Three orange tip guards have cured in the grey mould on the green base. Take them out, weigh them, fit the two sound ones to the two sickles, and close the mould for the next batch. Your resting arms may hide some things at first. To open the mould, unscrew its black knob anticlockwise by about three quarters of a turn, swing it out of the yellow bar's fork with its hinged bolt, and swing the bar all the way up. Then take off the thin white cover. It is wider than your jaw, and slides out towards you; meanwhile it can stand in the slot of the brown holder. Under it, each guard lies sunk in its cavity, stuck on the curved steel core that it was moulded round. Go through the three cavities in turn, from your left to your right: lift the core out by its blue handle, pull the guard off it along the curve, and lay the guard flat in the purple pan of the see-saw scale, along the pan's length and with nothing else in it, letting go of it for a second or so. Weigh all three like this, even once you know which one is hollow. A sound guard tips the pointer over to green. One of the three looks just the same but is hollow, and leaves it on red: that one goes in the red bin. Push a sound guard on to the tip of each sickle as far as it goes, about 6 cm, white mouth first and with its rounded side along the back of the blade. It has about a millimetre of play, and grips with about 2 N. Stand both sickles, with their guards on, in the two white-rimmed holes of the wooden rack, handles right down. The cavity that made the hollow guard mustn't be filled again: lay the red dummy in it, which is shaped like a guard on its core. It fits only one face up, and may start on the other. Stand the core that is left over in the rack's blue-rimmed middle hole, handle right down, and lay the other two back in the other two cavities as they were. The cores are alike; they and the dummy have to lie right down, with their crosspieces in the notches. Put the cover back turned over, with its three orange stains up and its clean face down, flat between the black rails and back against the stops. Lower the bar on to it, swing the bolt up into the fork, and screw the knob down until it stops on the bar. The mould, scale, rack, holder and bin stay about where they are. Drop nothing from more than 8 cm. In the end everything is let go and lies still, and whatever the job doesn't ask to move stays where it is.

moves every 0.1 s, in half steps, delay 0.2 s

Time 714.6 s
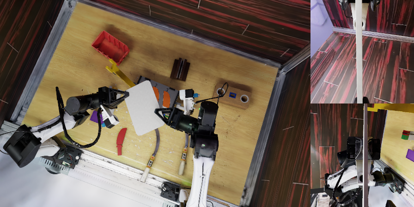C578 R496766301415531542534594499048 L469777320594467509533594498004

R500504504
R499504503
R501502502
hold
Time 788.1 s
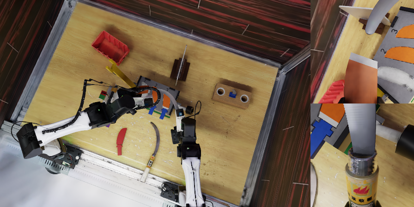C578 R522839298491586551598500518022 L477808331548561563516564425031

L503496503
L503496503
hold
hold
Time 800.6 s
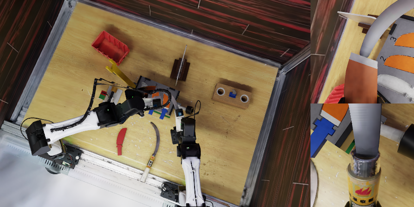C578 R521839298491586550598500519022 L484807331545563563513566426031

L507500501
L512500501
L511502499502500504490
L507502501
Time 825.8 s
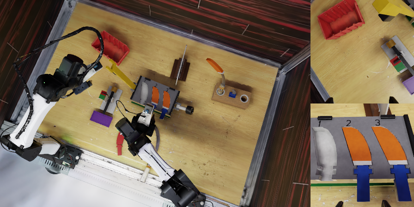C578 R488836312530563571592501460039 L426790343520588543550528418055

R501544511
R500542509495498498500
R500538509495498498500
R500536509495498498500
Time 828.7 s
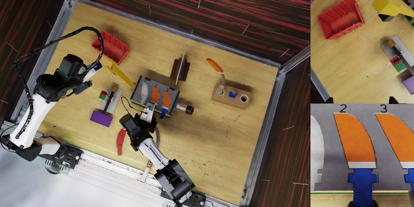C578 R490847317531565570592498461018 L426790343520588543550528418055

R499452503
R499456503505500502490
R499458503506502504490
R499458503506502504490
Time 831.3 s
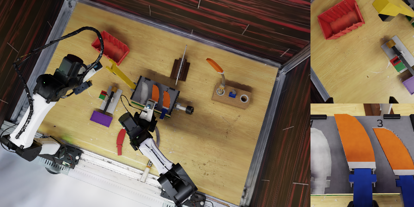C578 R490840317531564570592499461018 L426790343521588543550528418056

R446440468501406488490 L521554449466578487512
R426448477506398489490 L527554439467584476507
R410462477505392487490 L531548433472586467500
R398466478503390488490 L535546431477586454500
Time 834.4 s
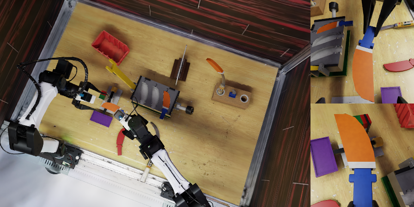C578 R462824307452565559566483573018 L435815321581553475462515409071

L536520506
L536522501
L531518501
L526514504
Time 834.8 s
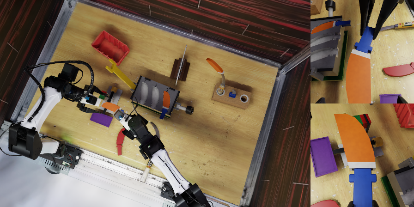C578 R462824307452565559566483573018 L440819319581553474462513408071

L525512506
L524512504
L523514503
L521514502
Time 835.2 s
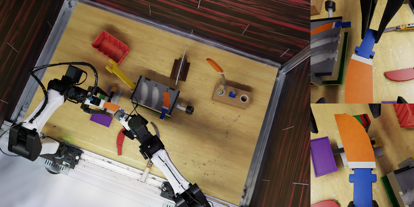C578 R462824307452565559566483573018 L443821318582552474463514408071

L517510503
L512508503
L509506505
L506506504
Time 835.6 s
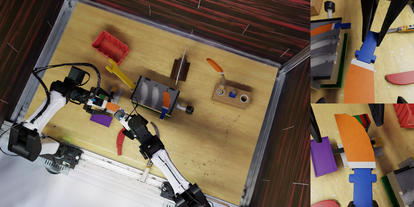C578 R462824307452565559566483573018 L445822318582551474463513408071

L506506504
L505506502
L503506503
L502506504
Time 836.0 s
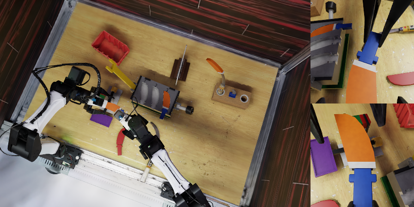C578 R462824307452565559566483573018 L446822318582551475463514408071

L501502502
hold
hold
hold
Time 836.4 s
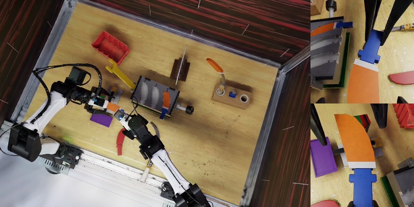C578 R462824307452565559566483573018 L446823318582553476463515408071

L500500500500498500460
L500500500500498500460
L500500500500500500460
L501498502499500498467
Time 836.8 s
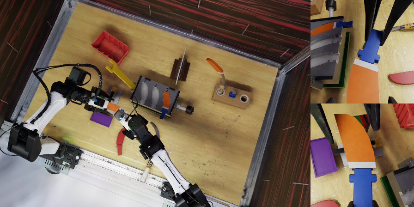C578 R462824307452565559566483573018 L446823318581553476463515408043

L501500502499500498469
L501500502499500498469
L501500502499500498469
R505506496497502497490 L498502505501498502490
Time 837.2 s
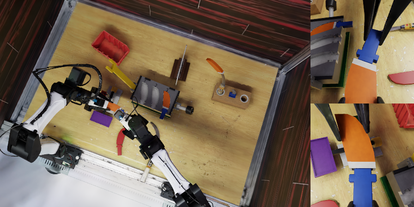C578 R462824307452565559567483573018 L446823318582553476463515408031

R510514493493504494490 L495504509
R515518493492504493490 L491508513502488504490
R521522493491506491490 L484510514502478504490
R523522494491508491490 L474512514499466503490
R527522496493510490490 L465512520499454503490
R529518502495512489490 L458512524495448502490
R534518507495516489490 L455514527493444503490
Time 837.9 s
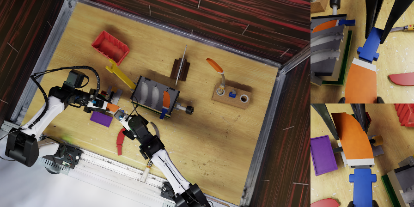C578 R462825307452566558566483573018 L445824317584552483471515406031

R535514510497516488490 L457512526493448503490
R535512510498516490490 L461512525493456503490
R534512513498518490490 L467512524493466503490
R534512513498518490490 L471510522495472502490
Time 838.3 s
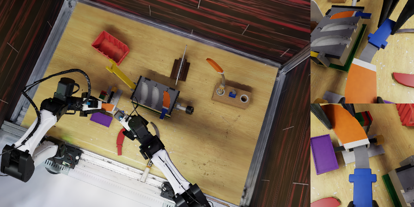C578 R463825307452566558566483573018 L439825318586550501493513401031

R532512512498516492490 L473512519497476503490
R529510511498514492490 L472510515497478503490
R526508508498514495490 L474508514499482503490
R519506507498510495490 L476506511498486501490
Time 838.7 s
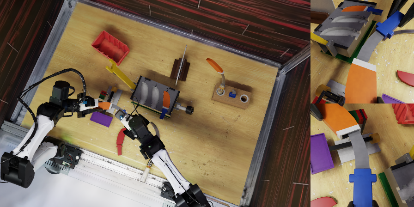C578 R464825308455567560568482571018 L435826319586551510505510401031

R514506502497508497490 L484506507498490501490
R509506500497506497490 L489504505498492501490
R506506499497504497490 L493502503
R505506498496504500490 L495502504
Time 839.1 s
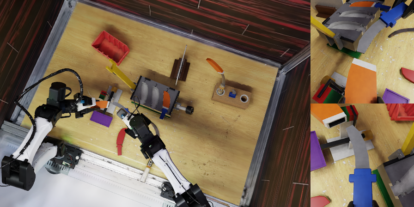C578 R467825309459567562570480569018 L432826320585551514511509401031

R504506498 L495502504
R504504498 L494504505
L495502504
L495500504
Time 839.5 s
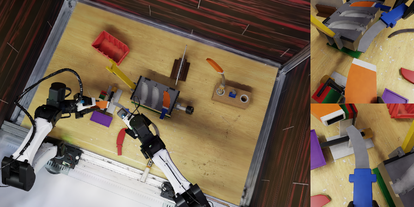C578 R467826309460568562571480568018 L432826320585551515512509401031

hold
hold
hold
hold
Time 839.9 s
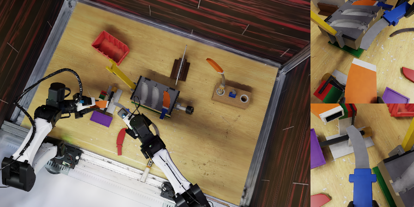C578 R467826309460568561571481568018 L432827321584551516513509401031

hold
R502504510502526510490 L483534468497524512490
R506510519505552520490 L466568436492548526490
R515518524509572529490 L455592406485568520490
R518520525514582535490 L452594386481582506490
R526516532518588540490 L468556405487564495490
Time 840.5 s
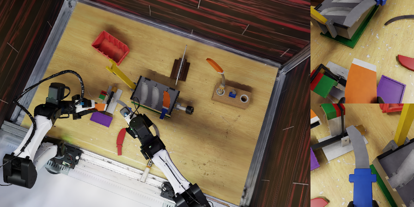C578 R469828310466567566580484557018 L428834318581559507504507400031

R531512539519594542490 L490510434497546488490
R531512548521596541490 L505480463506526484490
R529512553520596539490 L508478479500514487490
R525518559520592535490 L509480485497508488490
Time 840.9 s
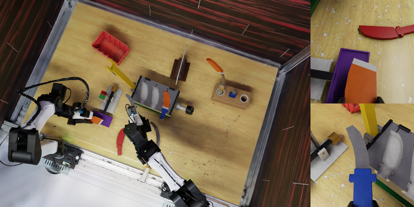C578 R473831312486559580598497520018 L422846307575563480476498403031

R518514564522586534490 L509480487493504490490
R515528548521566526490 L508484490492502493490
R514548526514546516490 L505490491493500494490
R511540510510528507490 L504496494495500498490
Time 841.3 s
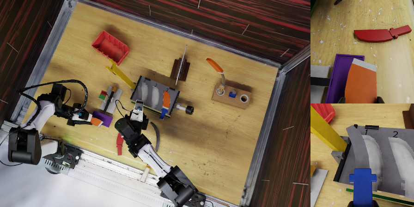C578 R475836321511553584597513478018 L422844306577560478471502404031

R504522505507516501490
R502504504506508499490
R499502503505506498490
R498504501505504496490
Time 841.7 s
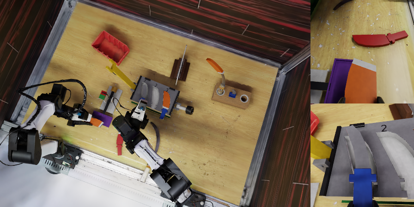C578 R477841323520552583592520466018 L423843305578558477471500404031

R500504500504504494490
R498506501502502495490
R497508499
R498506501
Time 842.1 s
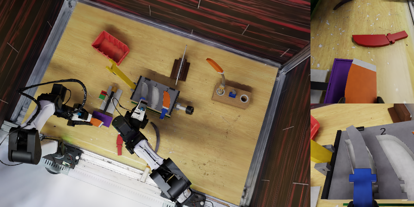C578 R477840323521550584591520465018 L423843305578558477471500404031

R498500501
hold
hold
R497506499 L512514512501498502490
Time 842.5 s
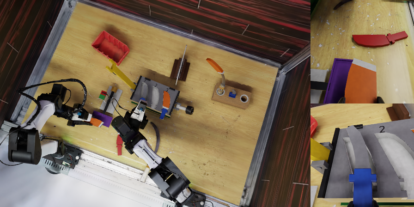C578 R477841323523550584591519464018 L423843305578558477472499404031

R495514498502500499490 L523524522
R497514499 L522524519
R498520496 L522526523503494501490
R503520497 L522524523504494500490
R502520495502500499490 L524526520
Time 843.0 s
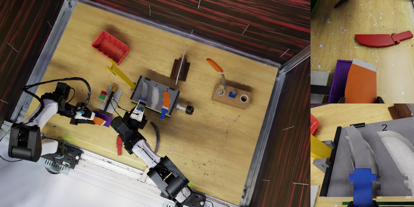C578 R476842323522549584591519465018 L426845307577559476472499404031

R504520494 L517522514
R507518490 L511522510
R509516491 L505522506500496500490
R509514491 L505524502
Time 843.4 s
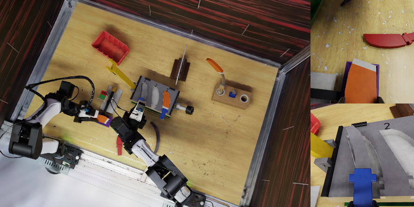C578 R476843324522547585591521465018 L429848310577559478473500404031

R509514491 L504520500
R508516490 L504520498
R507514492 L501520497
R505508496 L500524496
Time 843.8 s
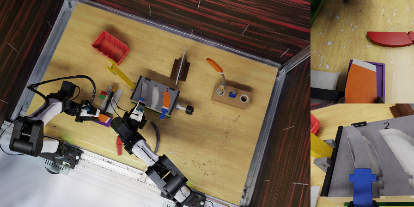C578 R476844324522547585591521465018 L429851311578560479475499403031

R501504497 L500518496
R501504497 L500512496
L500508496
L500508496
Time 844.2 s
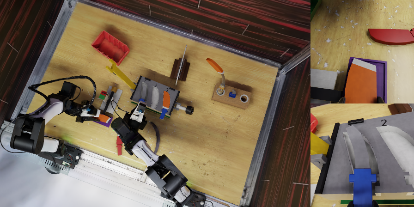C578 R476845323522548585591520465018 L429853311578560479475499403031

L499508494
L499506494
L499506494
L500504496
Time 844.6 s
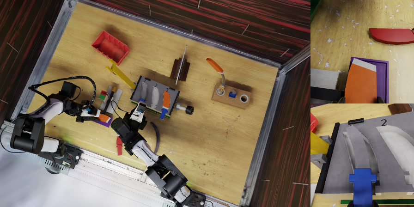C578 R476845323522547585591520465018 L429853311578560480475500403031

hold
hold
hold
hold
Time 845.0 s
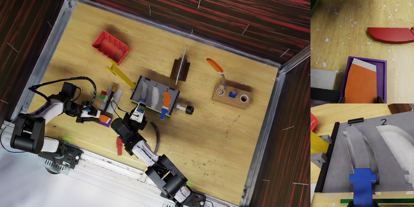C578 R476845323522548585591520465018 L429854310578560479475499403031

hold
R504500498 L500500500500500500514
R505502496 L500500500500500500513
R506502493 L500500500500500500512
R506504489
R503498492 L492478502502500504500
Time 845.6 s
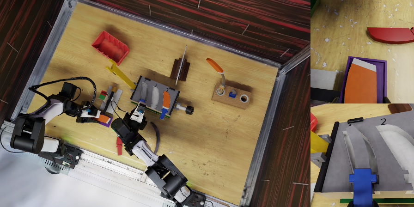C578 R477845322522548585591520465018 L429854310578560479475499403042

R503498492 L482458504502500510500
R504498494 L479448507509502529500
R503498492 L477448513516502545500
R503498492 L475462507516502565500
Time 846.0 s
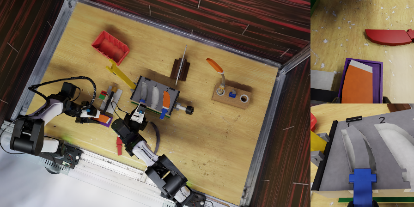C578 R477846322522547585591520465018 L429851310577561479474499403043

R503498492 L470474501513500577500
R503498492 L468490502507494563500
R504498494 L465500505504490542500
R504498494 L465508505501488526500
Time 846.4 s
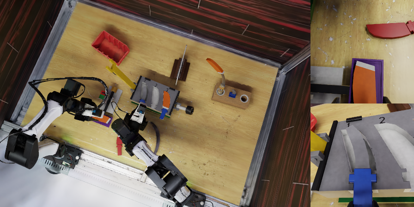C578 R477846322522547585591520465018 L429843311559579482468503405043

R504498494 L476502509503492516500
R504498494 L483498510505494511500
R504498494 L487496510506496508500
R504500494 L492492510507496506500
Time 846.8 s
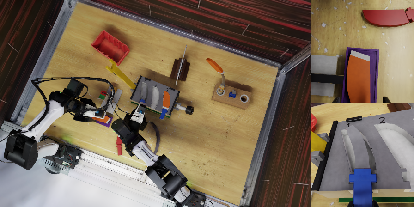C578 R477846322522547585591521465018 L427844311550585483471498404043

R504498494 L496492511
R504498494 L500494509
R504498494 L500498504
R504498494
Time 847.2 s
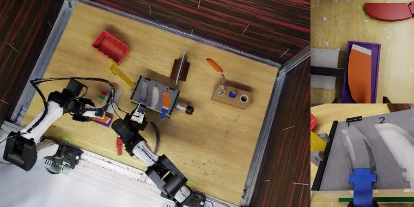C578 R477846322522547585591521465018 L425844311547587486472499404043

R504498494
R504500494491502495490 L507516501
R502502495488502492490 L511530499
R503502497485502491490 L514540498
R503504497482502490490 L513546494
R503506497481502491490 L515542493
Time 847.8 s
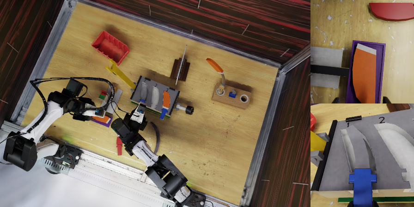C578 R477845322523549584591519464018 L426845313547587488474501404043

R501508497481502491490 L515536495
R501510497483502492490 L513528494
R501512497483500492490 L512528492
R502516499481502491490 L512528492
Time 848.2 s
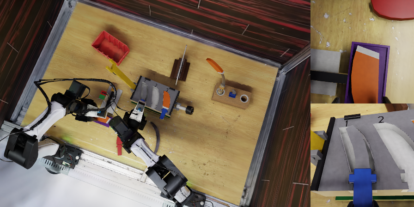C578 R477845322526553581592513462018 L427849312548587488474500403043

R500518500481502491490 L511532491
R499518503484502494490 L508528490
R499520503481502493490 L505522491
R499522503476502491490 L503516492
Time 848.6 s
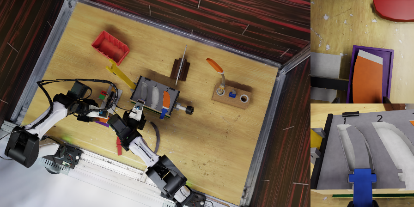C578 R477844322528557577592507461018 L429851312548587488474501403043

R499522503479500492490 L502516490
R499522503483500497490 L501516488
R497522503489500501490 L501516488
R497522503490500502490 L501514488
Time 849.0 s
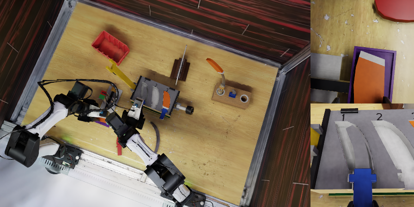C578 R477844322532560574592500460018 L429852313548587488474501403043

R495522504490500502490 L501508493
R495522504490500502490
R495522502492498502490
R496522502493498503490
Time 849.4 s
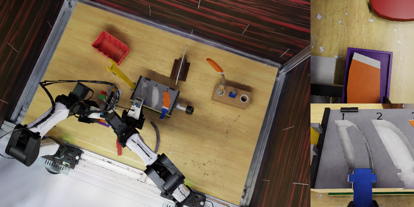C578 R477844321532561573592499460018 L429854311547587487473500404043

R497518499495498502490
R497508497
hold
hold
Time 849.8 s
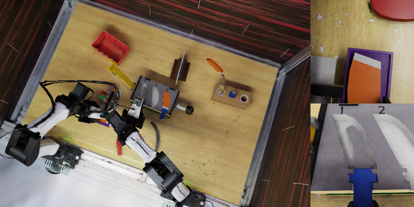C578 R477847322532563571592499460018 L429854311547587487473500404043

R499500498498500501520 L500500500498498501460
R499500498498500501520 L500500500498498501460
R499498498500500500518 L499500503500498500469
R501488506507502501500 L501498502500500500469
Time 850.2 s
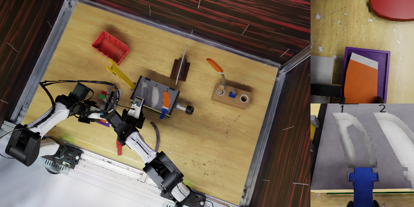C578 R477848322531564570592498461027 L429854311547587486473499404031

R502484510509502500500 L501498502500500500470
R502484510509502500500
R502484508509502500500
R497470497508502498500 L501484502
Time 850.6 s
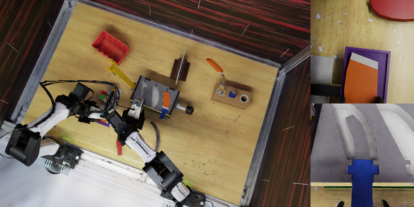C578 R476849321530566569592498461037 L429854311547587486474499404031

R493454485506502499500 L501470502
R494452481 L501472502
R490448483 L501476502
R491446489506500504500 L500484500
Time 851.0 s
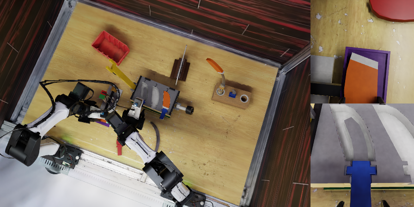C578 R477848320532565569592497461037 L429853311547587486474499404031

R492450493506502504500 L500486500
R490450493506502504500 L502486504
R489450494506500504500 L502486504
R489454496506500504500 L502486505
